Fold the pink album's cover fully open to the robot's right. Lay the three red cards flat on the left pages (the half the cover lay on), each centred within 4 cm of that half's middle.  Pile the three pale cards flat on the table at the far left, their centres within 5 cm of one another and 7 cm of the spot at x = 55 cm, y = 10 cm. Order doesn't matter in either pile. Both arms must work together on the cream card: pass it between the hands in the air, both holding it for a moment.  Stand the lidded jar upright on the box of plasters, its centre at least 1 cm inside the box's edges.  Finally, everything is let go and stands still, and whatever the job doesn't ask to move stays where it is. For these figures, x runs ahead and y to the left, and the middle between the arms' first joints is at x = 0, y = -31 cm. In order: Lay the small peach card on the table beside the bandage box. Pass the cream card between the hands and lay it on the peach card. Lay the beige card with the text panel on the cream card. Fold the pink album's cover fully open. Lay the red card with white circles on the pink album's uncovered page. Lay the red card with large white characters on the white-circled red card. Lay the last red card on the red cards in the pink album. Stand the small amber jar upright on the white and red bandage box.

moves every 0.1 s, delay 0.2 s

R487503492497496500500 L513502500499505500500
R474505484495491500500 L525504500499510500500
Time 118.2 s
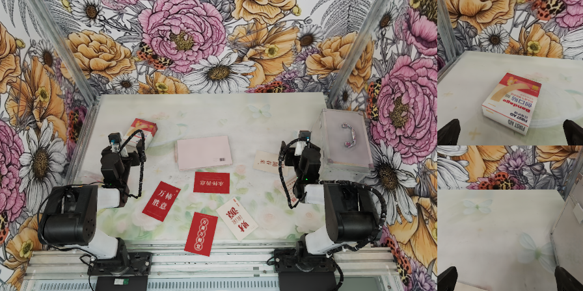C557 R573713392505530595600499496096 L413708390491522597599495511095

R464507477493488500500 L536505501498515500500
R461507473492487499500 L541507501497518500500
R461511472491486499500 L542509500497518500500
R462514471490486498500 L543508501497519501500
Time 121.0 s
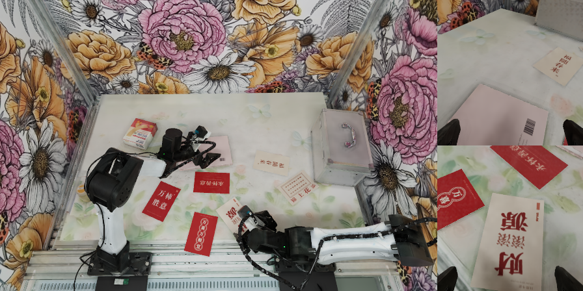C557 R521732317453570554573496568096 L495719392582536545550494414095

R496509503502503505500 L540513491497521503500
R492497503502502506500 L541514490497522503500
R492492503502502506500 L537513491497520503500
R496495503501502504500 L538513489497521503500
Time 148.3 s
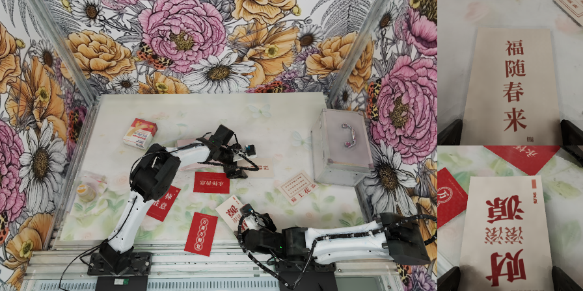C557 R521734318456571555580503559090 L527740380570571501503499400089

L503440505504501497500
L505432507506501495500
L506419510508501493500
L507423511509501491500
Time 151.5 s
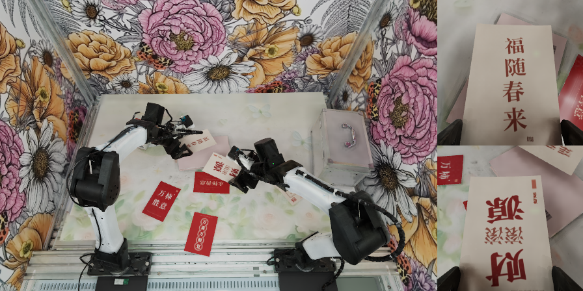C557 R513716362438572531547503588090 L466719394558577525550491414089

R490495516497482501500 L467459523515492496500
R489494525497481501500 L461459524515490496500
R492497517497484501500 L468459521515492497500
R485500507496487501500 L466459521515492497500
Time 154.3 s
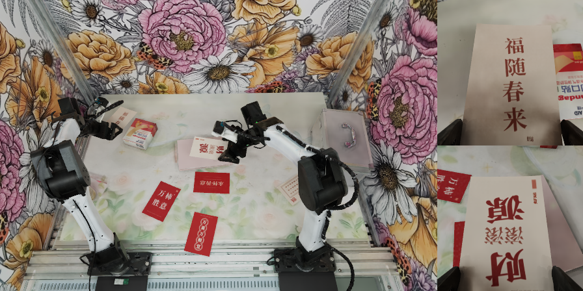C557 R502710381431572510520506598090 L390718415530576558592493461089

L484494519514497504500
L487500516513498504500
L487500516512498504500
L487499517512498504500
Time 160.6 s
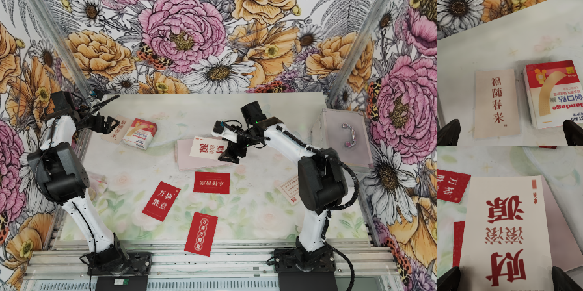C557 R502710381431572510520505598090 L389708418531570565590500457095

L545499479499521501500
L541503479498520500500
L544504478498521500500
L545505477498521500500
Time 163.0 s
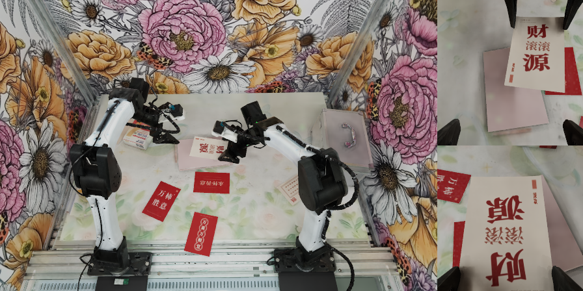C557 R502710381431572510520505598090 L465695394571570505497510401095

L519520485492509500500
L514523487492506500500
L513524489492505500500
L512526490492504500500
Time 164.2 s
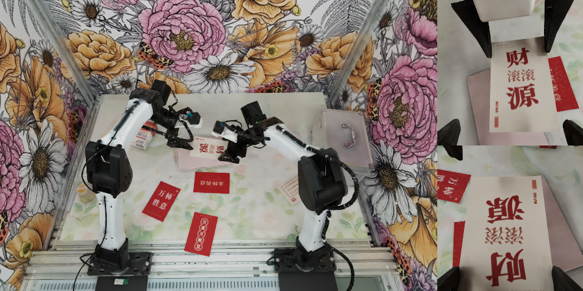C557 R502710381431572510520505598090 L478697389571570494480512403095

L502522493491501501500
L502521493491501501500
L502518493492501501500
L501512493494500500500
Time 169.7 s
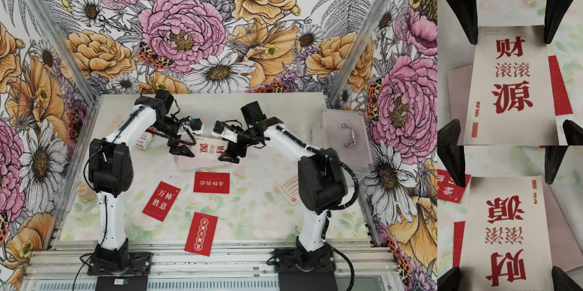C557 R502710381431572510520505598090 L479707386570570489484500401095

L500504501
L500504501
L501503500
hold
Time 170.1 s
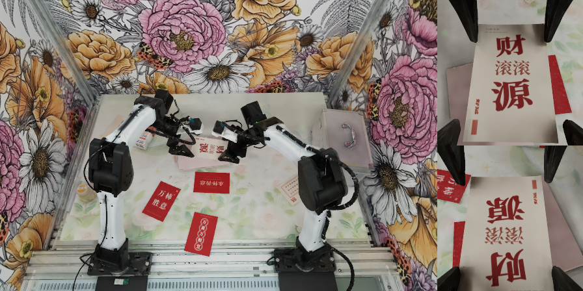C557 R502710381431572510520505598090 L478707386570571488485499401095

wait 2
L501502500
L500504500499501500500
L500507500498500500500
L500509500
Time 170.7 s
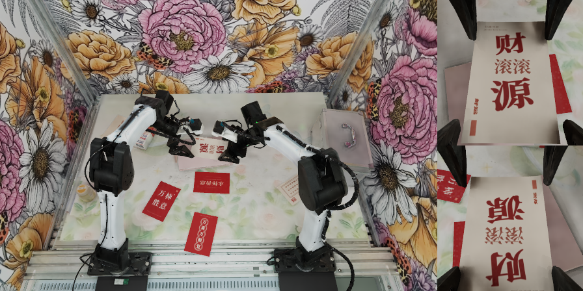C557 R502710381431572510520505598090 L478708386570571488484499401095

L500507500
L500504500
L500504500
L501504499
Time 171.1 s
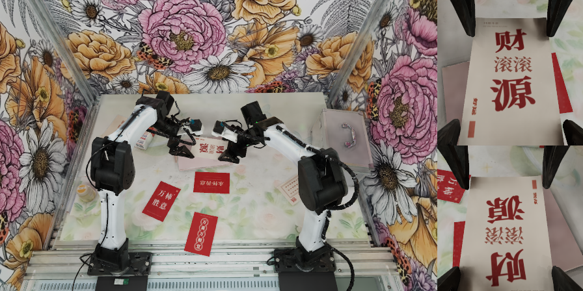C557 R502710381431572510520505598090 L478709386570571487484497401095

L500504500
L500504499
L500504499498500500495
L500504499498500500495
L500502499498500500494
L500500499499500500494
L500500500499500500495
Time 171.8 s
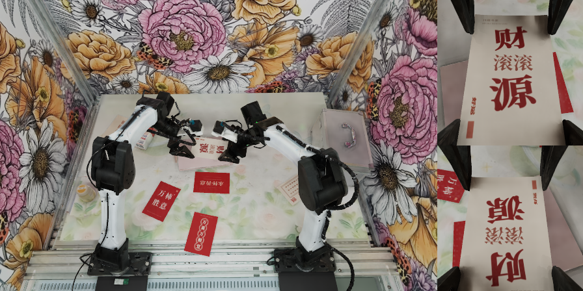C557 R502710381431572510520505598090 L478711386570571486484497401090

L500500500499500500495
L500500500499500500507
hold
hold
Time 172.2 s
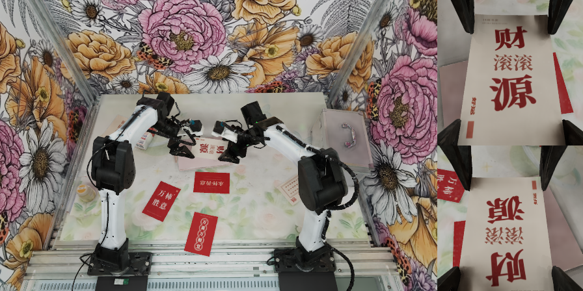C557 R502710381431572510520506598090 L478711386570570486484496401089

hold
hold
hold
hold
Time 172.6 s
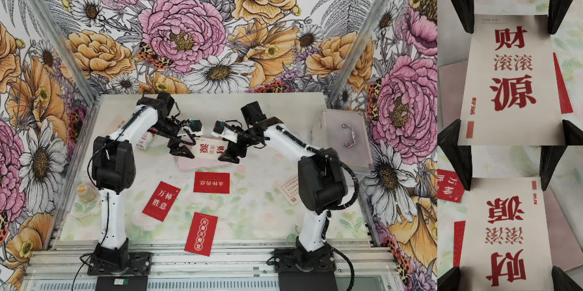C557 R502710381431572510520506598090 L478711386570570485484496401089

hold
R500500501501500501514
R500500501501500501507
R500500501501500501505
hold
R501501498
R502502498
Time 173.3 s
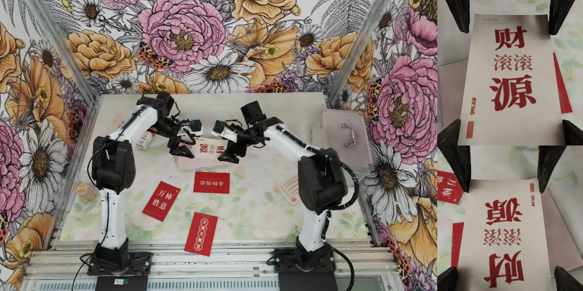C557 R501710381431571511520505598095 L478711386570570485484495401089

R502501498
hold
R514492496500502500500
R527485494500504500500
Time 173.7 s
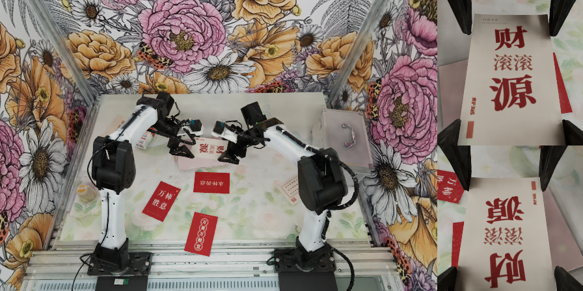C557 R501711381431571511520505598095 L478711386570570485484495401089

R531483492499504500500
R529490492499509499500 L486500504501494500500
R522502489497513499500 L472500509501488500500
R519510489496515499500 L463499511501485500500
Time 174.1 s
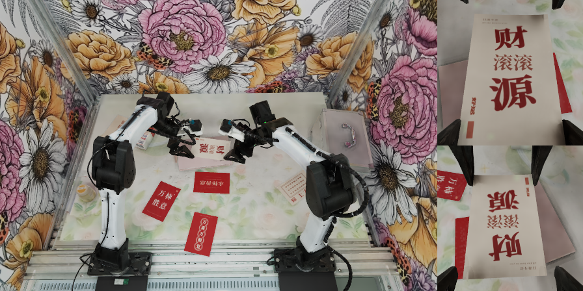C557 R508705380430570515524502597095 L478711386570570485484495401089

R517510496498519499500 L457490516504483500500
R516508502500521499500 L459483518507482500500
R514507504500521499500 L463484516506484500500
R515506506501522499500 L462486515506483500500
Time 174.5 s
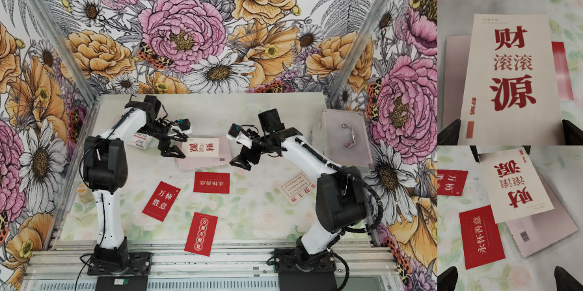C557 R514707374433571521535505593095 L466715389571570493500490400089

R516506506501523499500 L460489516505483501500
R515507505501522498500 L461491514504483501500
R515506505501523499500 L460489516505483501500
R515506505501523499500 L459489515505482501500
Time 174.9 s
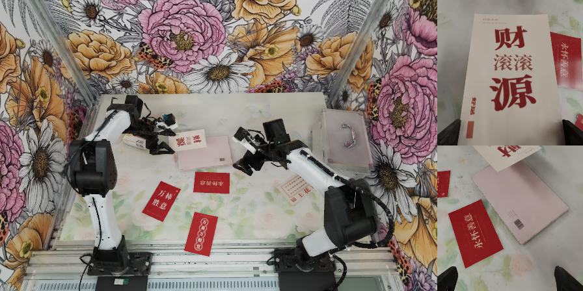C557 R519709372438571533552505585095 L453713393571570507518491402089

R515507504501523499500 L461489514505483501500
R516506505501523499500 L459488515505482502500
R516506505501524499500 L458488516505482502500
R517506505501523499500 L460488515505483502500
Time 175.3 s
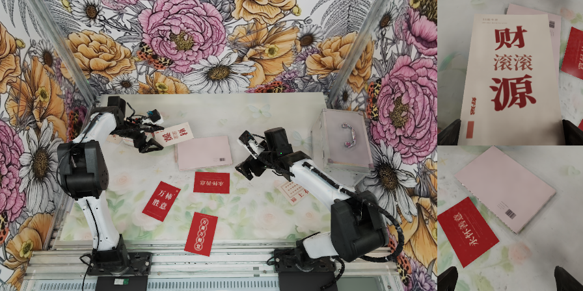C557 R522711370446572544566505575095 L440714398568570519536490407089

R517506504502523499500 L459488515505483502500
R518506504502524499500 L458488515505482502500
R518505504502523499500 L460488514505483502500
R519504504502524499500 L458488515505482503500
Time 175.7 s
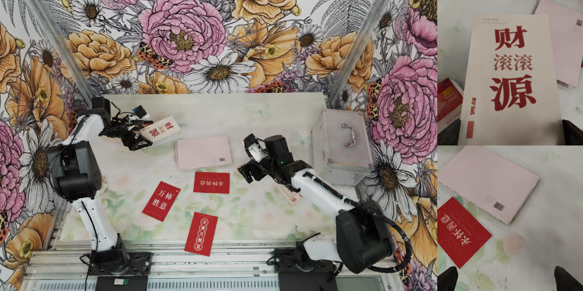C557 R526713369454572552577505563095 L429714401564571530550490414089

R520505504502525499500 L456488516505481503500
R519505503502524499500 L458488515505482503500
R519506503502524499500 L456488516505482503500
R520505502503525499500 L455488517505481503500
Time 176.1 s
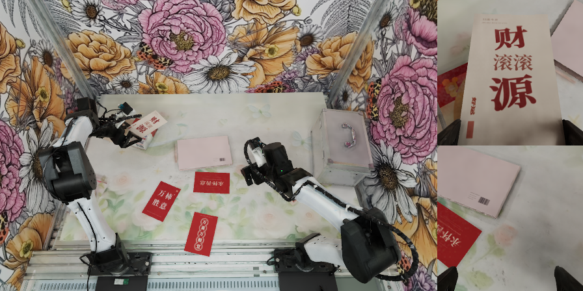C557 R530715367464572559588504548095 L416714405557571540565490425089

R520504502503524499500 L457488517505482503500
R521504502503525499500 L455489519505482503500
R522504502503526499500 L453489521505481504500
R522505501503525499500 L454491522504482504500
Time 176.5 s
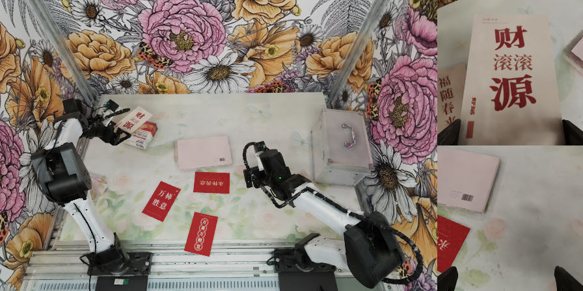C557 R534718365477573565595503530095 L402713408547572551579490440089

R524506499502526499500 L454502521503482503500
R526506498502527499500 L454512519503482503500
R524506497502524498500 L461515516503484503500
R525508495502526497500 L471524513503489503500
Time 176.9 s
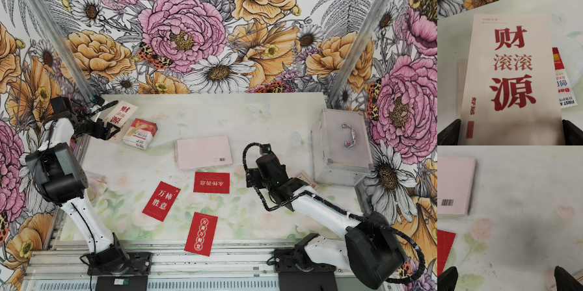C557 R538720364490572569599504511095 L390712413537571559589492455089

R528509494501528497500 L482532510503493503500
R524507495501524497500 L490530507503496503500
R527510494501526496500 L492535505503497503500
R528510493501527495500 L492536507504498504500
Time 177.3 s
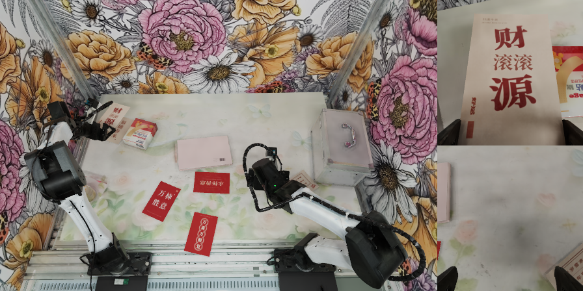C557 R543721363503571570600505491095 L383720415531572562593491464089

R524508494501523495500 L492526508505498504500
R526507494501525495500 L492531507504499504500
R526505494502527496500 L493534506504499504500
R522503496503523495500 L493527506504499504500
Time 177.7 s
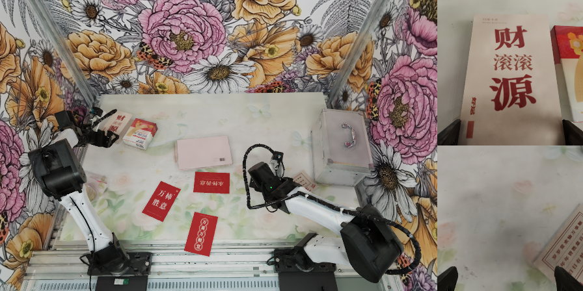C557 R548724360516573567596504472095 L383731415530572562593491465089

R523502496503524495500 L494518504504499504500
R525501495504526495500 L493505505504499504500
R528503493503529495500 L494501504504499504500
R530504491503531494500 L495502503503499503500
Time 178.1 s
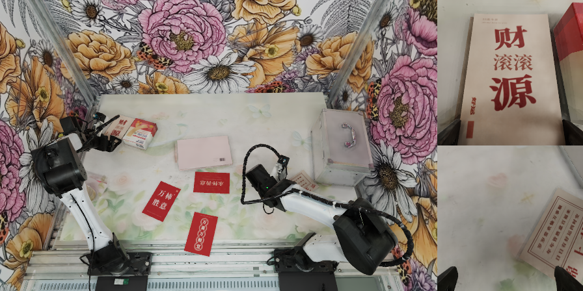C557 R553727357529574561589503454095 L383738416530572563593491465089

R531507490503532493500 L495502503502499503500
R531508491503530493500 L496501502502499502500
R527505492503524493500 L496501501
R523504496504517493500 L498502500
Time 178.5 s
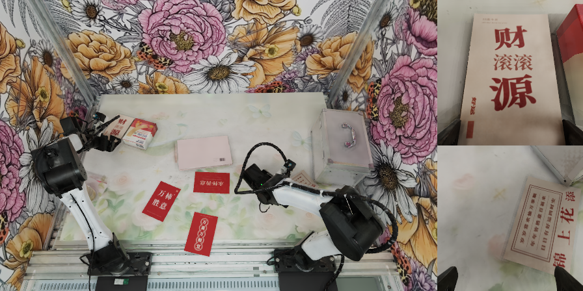C557 R558731355544574551574503433095 L382738416529571564594494466089

R518503500504512493500 L498501499
R516505502503508492500 L499501500
R515506503503506492500
R514505503503505492500
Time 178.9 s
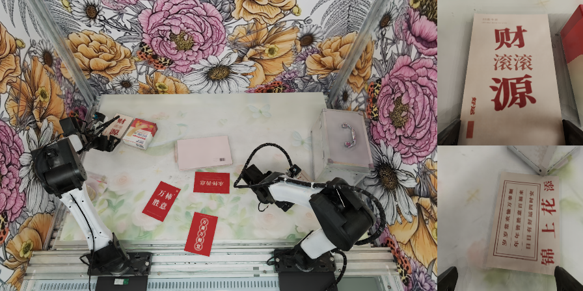C557 R562734353551574543562503422095 L381739417527570566594495466089

R515506501503505492500
R516506500502505491500
R516506500501504491500
R514503500501504491500
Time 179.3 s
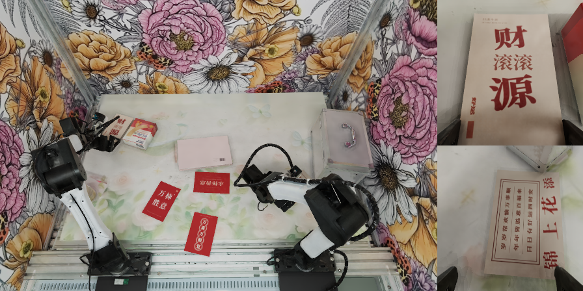C557 R563737353552574542560504420095 L381739417527570565594495466089

R513500500502503492500
R512499500502502492500
R513498500501502491500
R513497499501502491500
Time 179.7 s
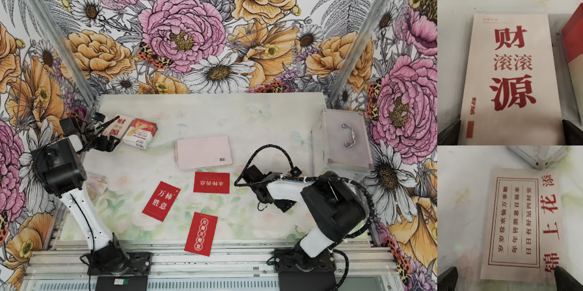C557 R564739354553574542558504419095 L381739417527570565594495466089

R513497499501502491500
R511497499501502492500
R509498499500501494500
R506498499500501496500
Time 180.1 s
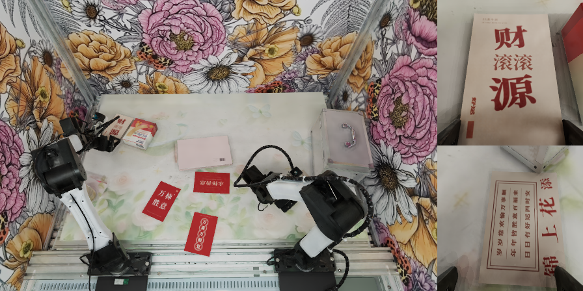C557 R565739354555572542558504418095 L381739417527571565594495466089

R504498499
hold
hold
hold
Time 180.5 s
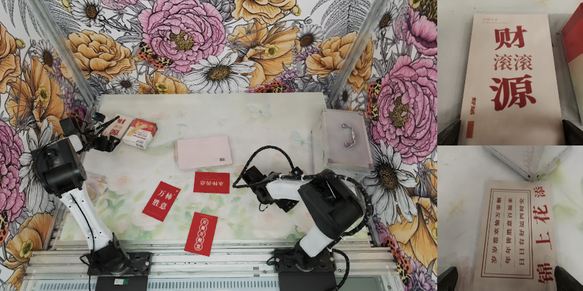C557 R567738354559569542557501418095 L381739417527571565594495466089

hold
R501504498498496499500 L501499500500500500514
R503507496496492498500 L500499500500500500506
R504511495494493497500
R502511497494495497500
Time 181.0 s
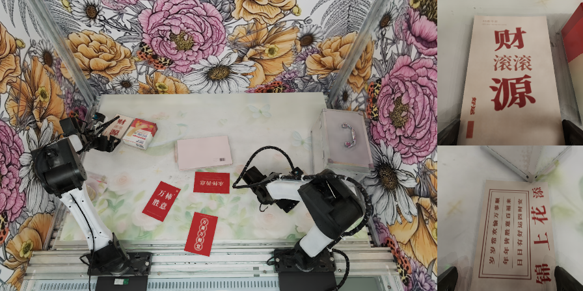C557 R568739353559569541558499418095 L381739416527571565594495466092

R498507501498496500500 L500489500
R498506499499497501500 L500478500
R499505497499497502500 L500463501
R500505495498498502500 L499448502
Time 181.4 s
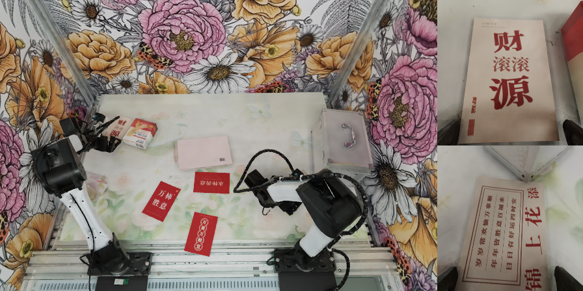C557 R570740352561568541560495420095 L381739416528571564594494466095

R500505494498498502500 L498441503503500502500
R500504493497498502500 L499434504504500503500
R501504492496498501500 L501433502503500502500
R501504492496498501500 L502441499
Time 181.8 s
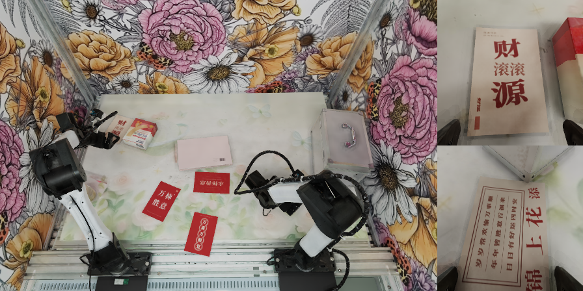C557 R570741352560567543560497420095 L381732416529572563594492466095

R501504493496498501500 L515450493496498498500
R501504493496498501500 L528458488491496494500
R500504494496498501500 L529466487490496494500
R500505494497499502500 L537473486489496493500
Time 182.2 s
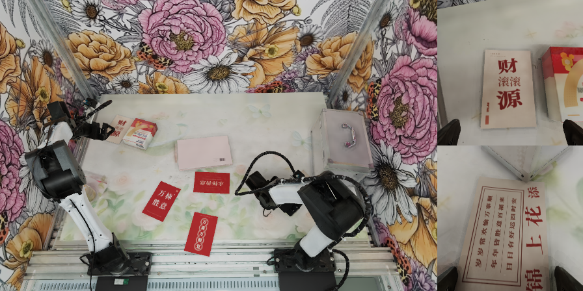C557 R570741351560567543560498420095 L381719417528572564594492467095

R500507494499501503500 L539478484487495492500
R500507494499501503500 L532481485489494493500
R499508495500502504500 L534481484489494492500
R499510495501503505500 L536480484489494491500
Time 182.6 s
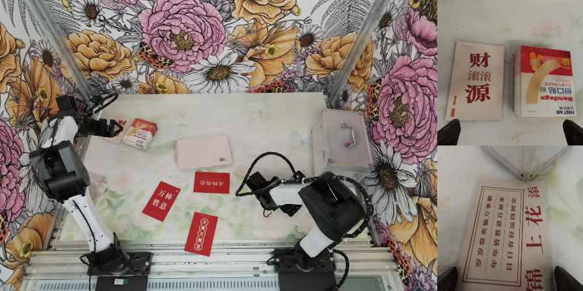C557 R570741351559567544561499420095 L391716413533577554594480472095

R499510495501504505500 L532479486490495492500
R499509495500503504500 L537480485490496490500
R498508497500502504500 L539480484489496489500
R497508497500502504500 L536479486491496490500
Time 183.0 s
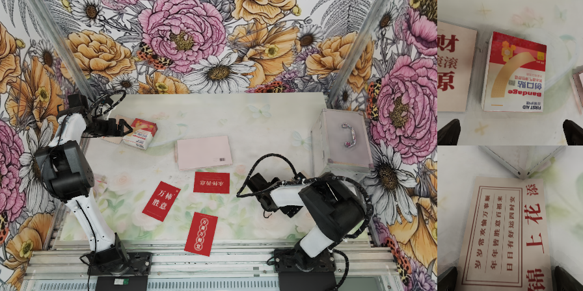C557 R570741351559567545559501420095 L403716409539582543592466481095

R497508498499502504500 L540478485492497488500
R496508498499502505500 L543477484492498486500
R496507498499502504500 L540477485493498486500
R496507499499502504500 L543480483492499485500
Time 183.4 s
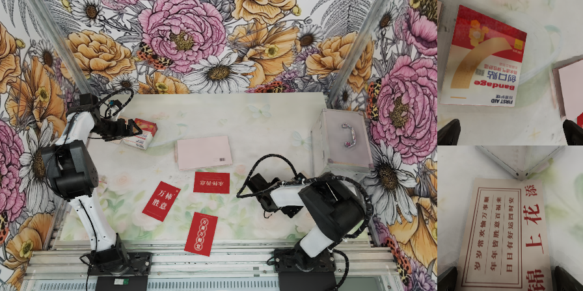C557 R571741350560567545559501419095 L414716405546582533589455490095

R496507499499502504500 L546482481491499484500
R496507498499501505500 L543483480492499485500
R495507498499501505500 L545483480492500484500
R495507498499501505500 L546482480492500482500
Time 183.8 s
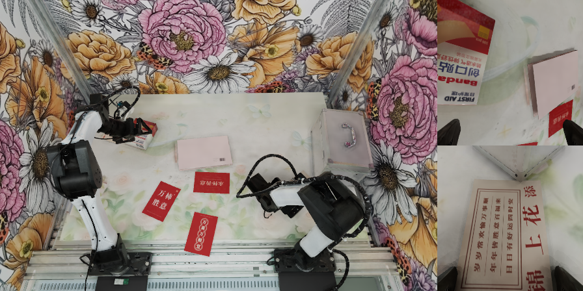C557 R571741350560566545559501419095 L425715402556579526582443496095

R495507498499501505500 L543481482494501483500
R495507498499501505500 L545481482494501482500
R495507498499501505500 L547480482495501481500
R495507498499501505500 L545479484497501482500
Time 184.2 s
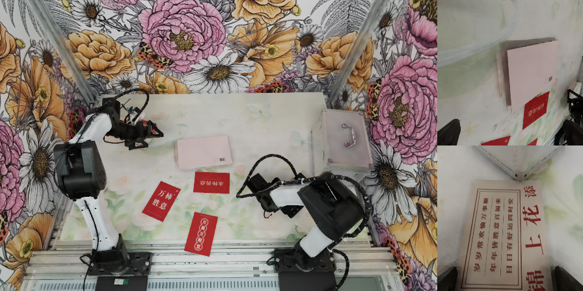C557 R571741350560566545559501419095 L438715396567572517573432504095

R495507498499501505500 L545485485498502482500
R495507498499501505500 L544490487500502481500
R495507498499501505500 L537493490501502483500
R496507498499501505500 L525501495502501488500
